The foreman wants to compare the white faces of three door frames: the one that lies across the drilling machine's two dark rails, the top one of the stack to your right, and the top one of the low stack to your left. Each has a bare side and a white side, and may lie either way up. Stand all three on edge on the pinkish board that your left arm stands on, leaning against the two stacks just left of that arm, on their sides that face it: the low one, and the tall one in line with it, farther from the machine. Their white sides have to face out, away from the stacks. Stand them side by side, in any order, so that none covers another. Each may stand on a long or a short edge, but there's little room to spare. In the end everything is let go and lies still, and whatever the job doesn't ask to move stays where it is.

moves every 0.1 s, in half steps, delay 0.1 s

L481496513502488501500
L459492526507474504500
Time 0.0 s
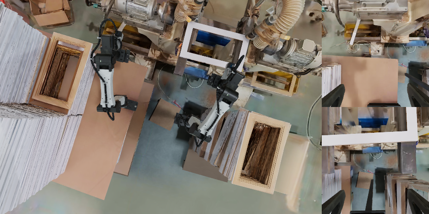C588 R592760300514588545596499472094 L450759338512588545597500474094

L434490539509456504500
L412486549513442503500
L398486551513434503500
L393482550515430502500
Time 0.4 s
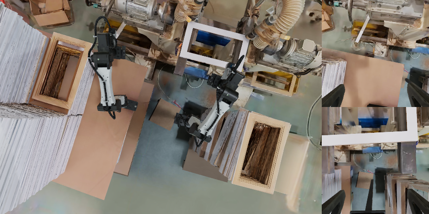C588 R592760300514588545596499472094 L441760342502588547600502493094

L393480548518430504500
L390474546520428505500
L387472543522428504500
L383472542522428504500
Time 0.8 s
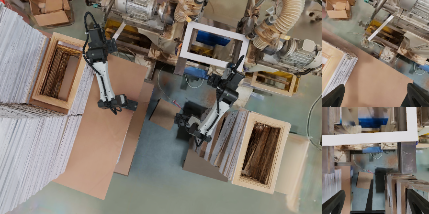C588 R592760300514588545596499472094 L424762348483587547595503530094

L379476537524428504500
L381478534524428506500
L380480531525428508500
L377480529525428508500
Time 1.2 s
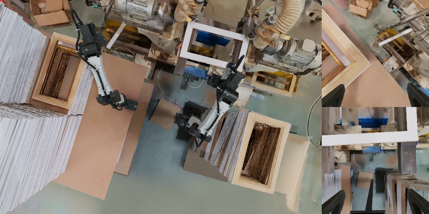C588 R592760300514588545596499472094 L407763352466584542580502560094

L374482526527428509500
L373484522527426509500
L374488518528428511500
L374488516528428513500
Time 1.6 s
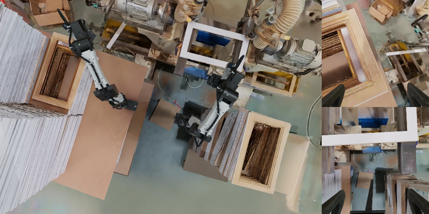C588 R592760300514588545596499472094 L389765355452581534556499583094

L391488511526436512500
L409484508524446512500
L447482504517466508500
L477482500510482506500
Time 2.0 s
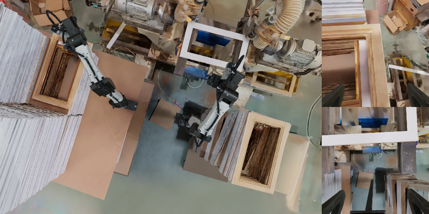C588 R592760300514588545596499472094 L376768356442578525533494594094

L490480501507490504500
L490480501505494505500
L490480501505494505500
L490480501505494505500
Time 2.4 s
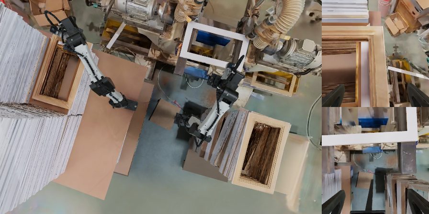C588 R592760300514588545596499472094 L376768356442578525532493595094

L490480501505494505500
L490480501505494505500
L490480501505494505500
L490480501505494505500
L492484500504494505500
L493492498
L495500497
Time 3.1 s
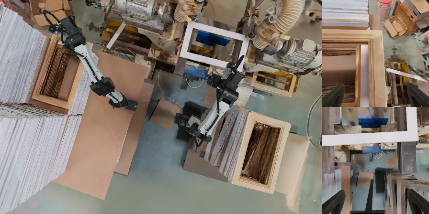C588 R592760300514588545596499472094 L375766356440576526530491595094

L496502499
hold
hold
hold
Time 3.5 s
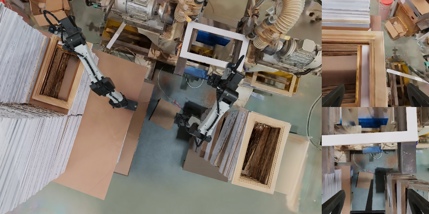C588 R592760300514588545596499472094 L375766356440576526529491595094

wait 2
L495524504490500494472
L489546507480500489472
L484566511475500486485
L485578506471500483500
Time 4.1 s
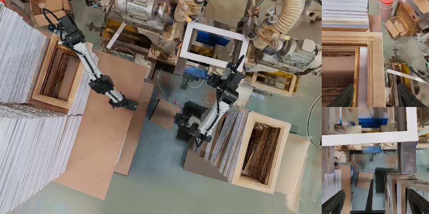C588 R592760300514588545596499472094 L373770359441578522529495596067

L491564505480500489500
L497544505493502496500
L504528499
L503528497
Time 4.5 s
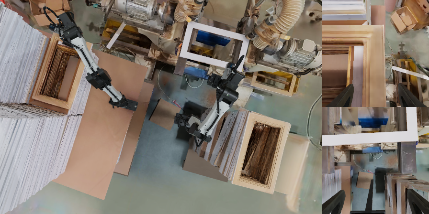C588 R592760300514588545596499472094 L371779361444582516528501596067

L506514492
L508502490500502500500
L509494489
L509490487
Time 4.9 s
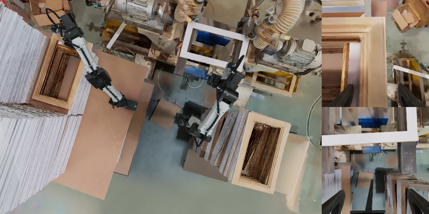C588 R592760300514588545596499472094 L371782361445582514528502596067

L509490487
L509490487
L509490489
L509490489
L509490489
L508490490
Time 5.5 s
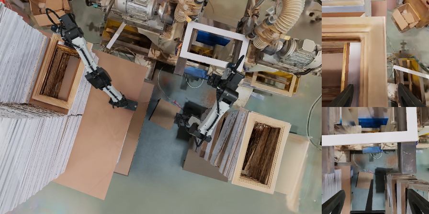C588 R592760300514588545596499472094 L371782361445582514528502596067

L508490490
L508490490
L509490489
L508490490
L508488490
L508490490
L508490490
L508490490
L509490489
L508490490
L508490492
L507492494
L507494494
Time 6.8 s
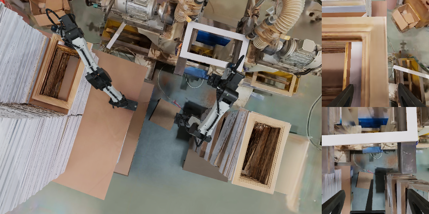C588 R592760300514588545596499472094 L371782360445582515528502596067

L507494494
L507494494
L507494494
L507494494
L507494494
L505494495
L503494497
hold
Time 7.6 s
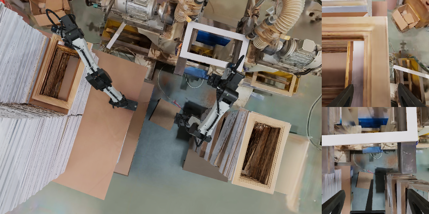C588 R592760300514588545596499472094 L371781360444582515528501596067

hold
hold
R484494519507490496500 L501504504500502500489
R471490539516478491500 L499506504502502499489
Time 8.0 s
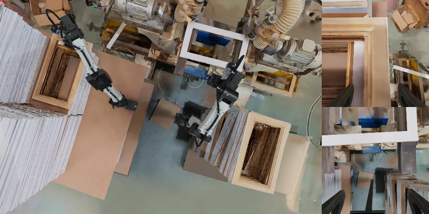C588 R592760300514588545596499473094 L371781360444582515528501596062

R443482565527462486500 L497506505502502499460
R424472581537452482500 L497502505502502499460
R411458591546446479500 L503470497497500503460
R407452594550446478500 L506440484489500505464
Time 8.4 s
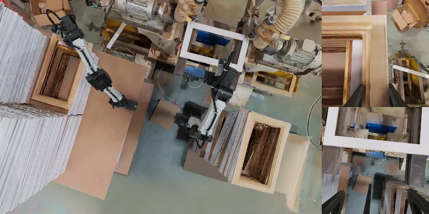C588 R580761310508583556600494494094 L372782360445582515528501596037

R405450594552446478500 L506410478488500508464
R402448597554446477500 L500400471483498513464
R393448595556446477500 L538420479478504518490
R388446592556446479500 L574442488473508524490
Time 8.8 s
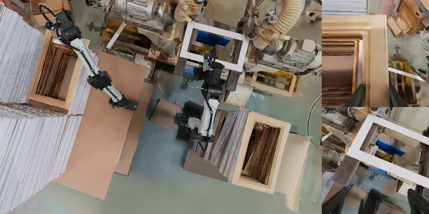C588 R564759323497571570597484521094 L373763360441578521528495596037

R381444588559446480500 L604460515477516529490
R378440585561446479500 L611454534489520536490
R370446579561446481500 L604444534497524542490
R363450576561446481500 L600440525500526546490
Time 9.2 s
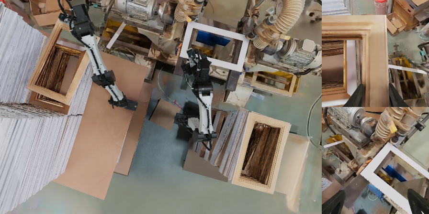C588 R545756333481555581585468542094 L394761368438574526543503590037

R357456570562446483500 L597436523505526548490
R353454563564446483500 L597436528509528549490
R351454553566448484500 L600444531513528548490
R348452543569448486500 L603450534515528548490
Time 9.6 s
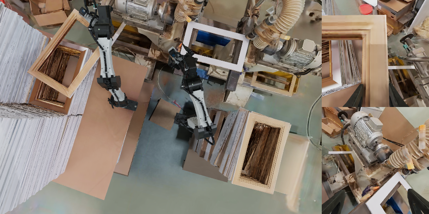C588 R522757342462539584568451554094 L416757374435563542558505581037

R347456533571450487500 L581454530517522541490
R345458525574452488500 L561456527517516533490
R346460515574454490500 L523464515513506524490
R346460506576454492500 L499472504507500517490
